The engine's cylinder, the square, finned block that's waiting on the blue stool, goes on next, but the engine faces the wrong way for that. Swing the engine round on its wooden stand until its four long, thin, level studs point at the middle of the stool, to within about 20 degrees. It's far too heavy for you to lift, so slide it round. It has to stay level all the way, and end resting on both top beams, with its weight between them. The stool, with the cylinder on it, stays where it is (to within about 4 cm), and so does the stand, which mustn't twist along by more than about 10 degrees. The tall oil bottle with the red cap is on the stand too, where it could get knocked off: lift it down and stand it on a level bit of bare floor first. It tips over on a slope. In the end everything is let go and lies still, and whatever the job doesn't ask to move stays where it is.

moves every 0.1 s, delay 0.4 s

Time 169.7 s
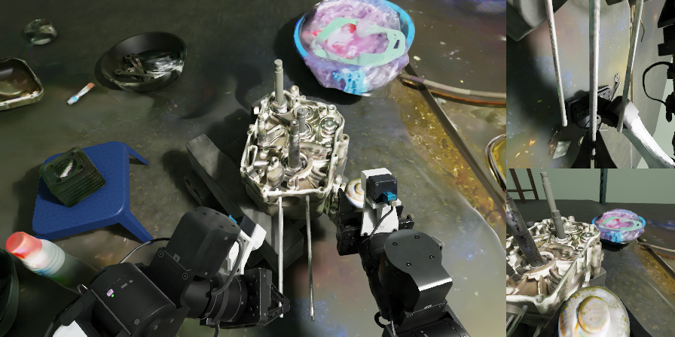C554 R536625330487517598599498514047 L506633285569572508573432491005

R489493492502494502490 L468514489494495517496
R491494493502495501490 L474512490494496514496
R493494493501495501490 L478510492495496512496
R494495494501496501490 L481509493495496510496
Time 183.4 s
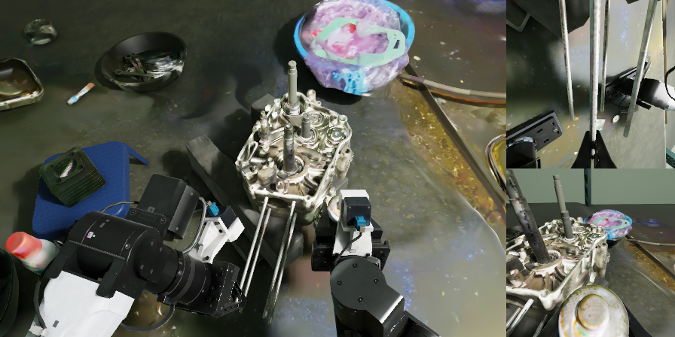C554 R530625323501515599600498499047 L490634286553585497581448472005

R461509493494481503490 L455513518508491526496
R462508492494481504490 L455513519508490526497
R462509493494480504490 L456513520508490527496
R468507494495483503490 L461511518507491523496
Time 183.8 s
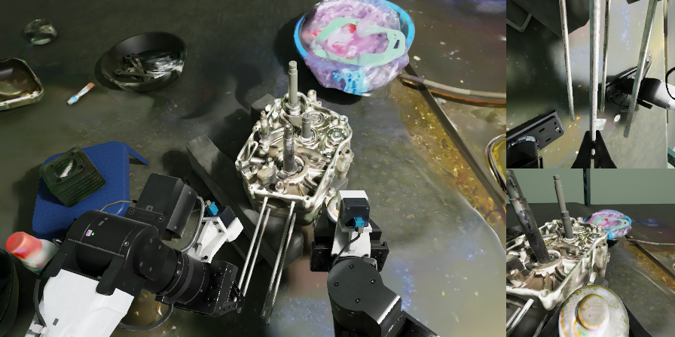C554 R529625323502515599600499499047 L489634286553585497581449472005

R473506494496486503490 L466509516506491521496
R477504495496488503490 L469508514506492519496
R480505496496489502490 L472507513505492517496
R482505496496490501490 L474506512504492516496
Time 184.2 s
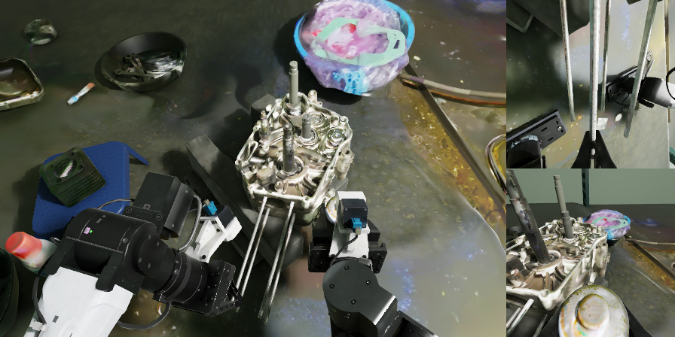C554 R529625322503515599600498498047 L488634286552585497581449471005

R485504497497492501490 L477506511504492514496
R488504497497494501490 L479505510503493513496
R491503497497495501490 L481504509503493511496
R491503497497495501490 L481504509503493511496
R490503497497495501490 L481504509503493511496
R490503497497494501490 L481504509503493511496
R490503497497494501490 L481504509503493511496
R490503497497494501490 L481504509503493511496
R490503497497494501490 L481504509503493512496
R490503497497494501490 L481504509503493511496
R489503497497494501490 L481504509503493511496
R489503497497494501490 L481504509503493511496
R490503497497495501490 L481504509503493511496
R490503497497494501490 L481504509503493512496
R490503497497494501490 L481504509503493511496
R490503497497494501490 L481504509503493511496
R490503497497494501490 L481504509503493511496
R500500500500500500490 L500500500500500500496
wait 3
R497500499500498500490 L496500502502499502496
R495501498499497500490 L494499504503499503496
R495501498499497500490 L494499504503499503496
R493501496499496500490 L491498505505498505496
R491502495499494500490 L488497506506498506496
R491502495499494500490 L488497506506497506496
R491502495499494500490 L488497506506497506496
R491502495499494500490 L488497506506497506496
R491502496499494500490 L488497506506497506496
R491502496499494500490 L488497506506497506496
R491501496499494500490 L488497506506497506496
R491501496499494500490 L488497506506497506496
R491501496499494500490 L488497506506497506496
R491502496499494500490 L488497506506497506496
R491501496499494500490 L488497506506497506496
R491501496499494500490 L489497506506497506496
R491502496499494500490 L488497506506497506496
R491502496499494500490 L488497506506497506496
R491501496499494500490 L488497506506497506496
R483503495498490501490 L481499513509496511496
R475505494497486501490 L474501519512494515496
R467506493497482502490 L467503526515492520496
R461508492496478503490 L460505532517491524496
R461508492496479503490 L460505532518491525496
R461507492496479503490 L459505532518491525496
R461507492496479503490 L459504533518491525496
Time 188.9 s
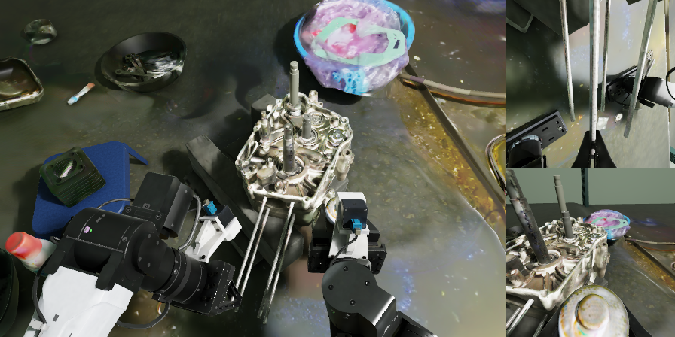C554 R529625322503515599600499497047 L488634286552585497581449470005

R461507492496479503490 L458504534519491525496
R460507492496479503490 L458504534519491525496
R460507492496480503490 L458504534519491526496
R460507492496480503490 L458503534520491526496
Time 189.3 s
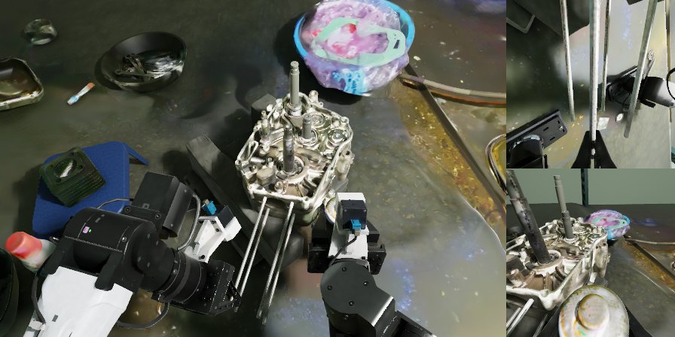C554 R529625322503515599600499497047 L488634287552586497581450470005

R460507492496479503490 L458503535520490526496
R460507493496479503490 L459502535520490525496
R460507493496479503490 L458502535520490525496
R459507493496479504490 L458502535520490525496
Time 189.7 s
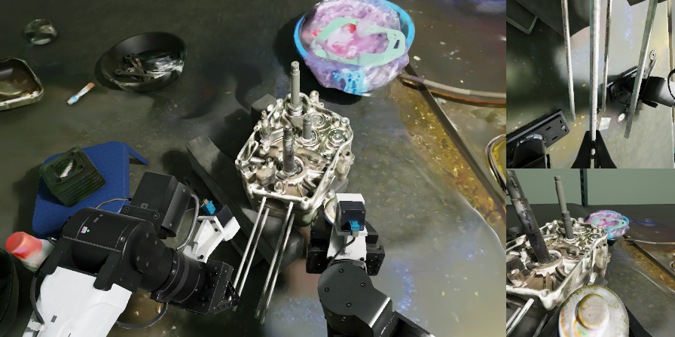C554 R528625322504514599600499496047 L487634287551586498582451469005

R459507493496480504490 L458501536521491525496
R459507493496480504490 L458501536521491525496
R459507493496480504490 L458501536521490525496
R459506493496479504490 L458500536521490525496
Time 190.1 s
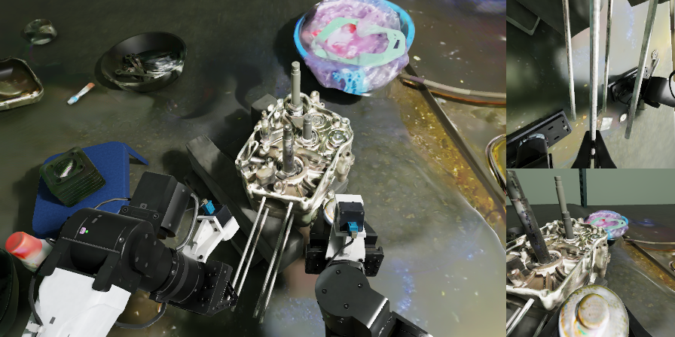C554 R528625321505514599600499495047 L486634287550587499582453468005

R459506493495479504490 L458500536521490525496
R459506493495479504490 L458500536521490525496
R458506493495479504490 L458499536521490525496
R458506493495479505490 L457499536521490526496
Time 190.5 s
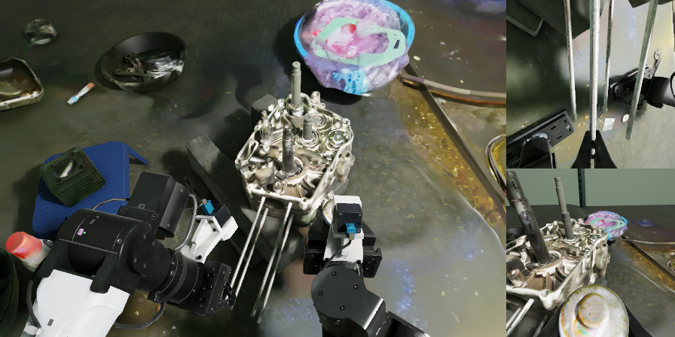C554 R528625321506514599600499494047 L486634287548588500583454467005

R458505493496480505490 L457499536521490526497
R458505493496479505490 L457498536522490525496
R458504493496480505490 L457498537522490525496
R458504493496479506490 L457498537522490525496
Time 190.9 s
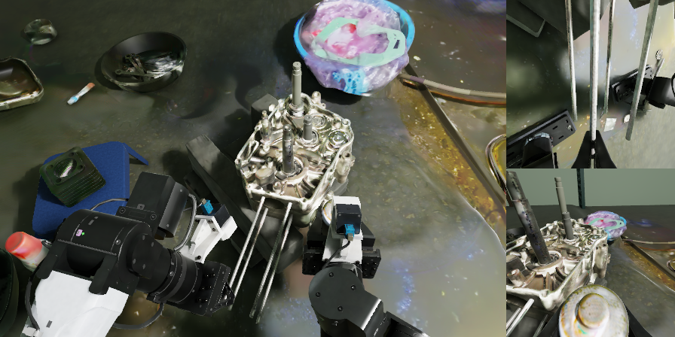C554 R528625321507513599600499493047 L485634287547588500583455466005

R458504493495479506490 L458497537522490525496
R458504493495479506490 L458497537522490525496
R457504493495479506490 L457496538523490525496
R457504493496480506490 L457496538523490526496
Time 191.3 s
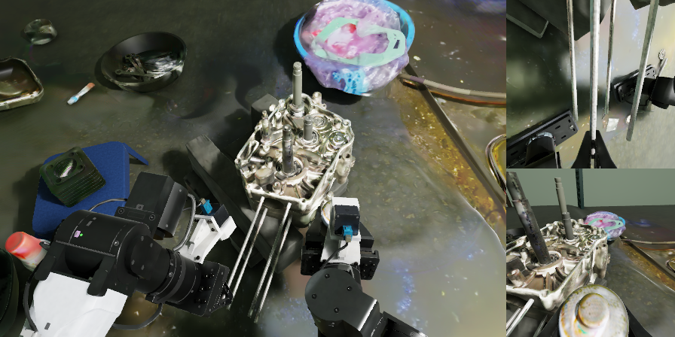C554 R527625321508513599600499492047 L484634287546589502584457465005

R457504492496480506490 L456496538524491526496
R456504492496480507490 L456495539524491526496
R456504492496480507490 L455495539525491526496
R455504492495480507490 L455494539525491527496
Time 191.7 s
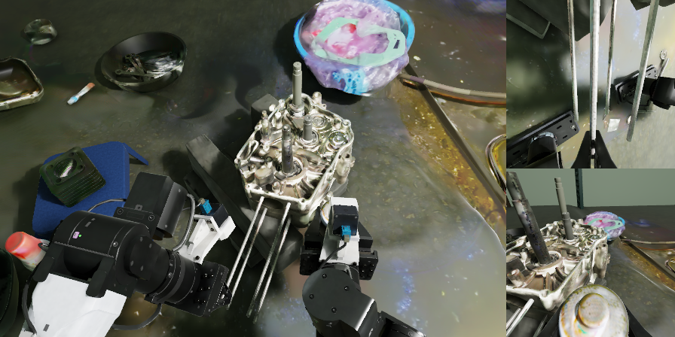C554 R527625321509513599600498492047 L484634288546589502584458465005

R455504492495480507490 L454494540526491527496
R500500500500500500490 L500500500500500500496
R500500500500500500490
R503500501 L503502500
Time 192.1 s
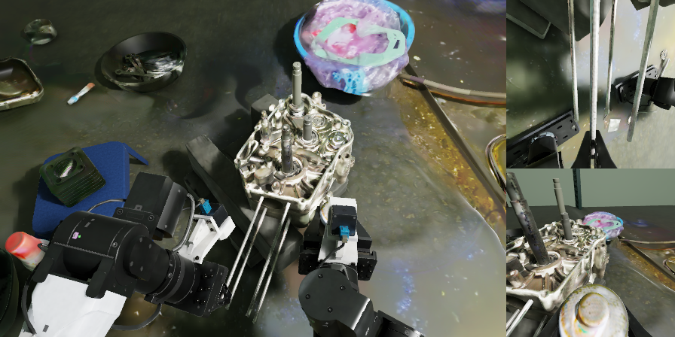C554 R527625320510513599599498490047 L484634288545589503584458465005

R500501502 L503502501
R499501502 L502502501
R499501502 L501502502
R499501502 L501502502
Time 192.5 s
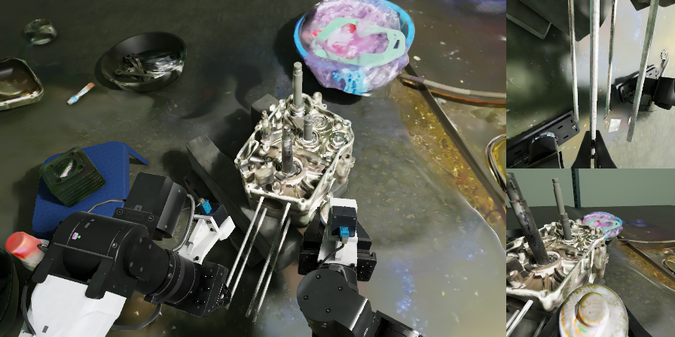C554 R527625320511513599599499489047 L484634288545589503584458465005

R499501501 L502502501
R499501501 L502502501
R499501501 L501502501
R499501501 L502502501
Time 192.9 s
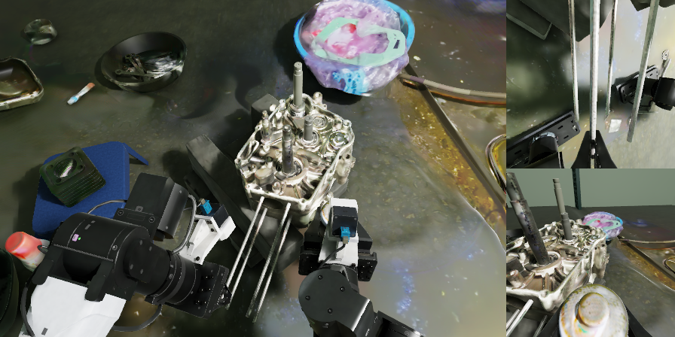C554 R527625320510513599599499490047 L484634288545589503584459465005

R499501501 L502502501
R499501501499497499517 L502502501
R499502501499496499517 L502502501
R498501501500491499515 L501502501
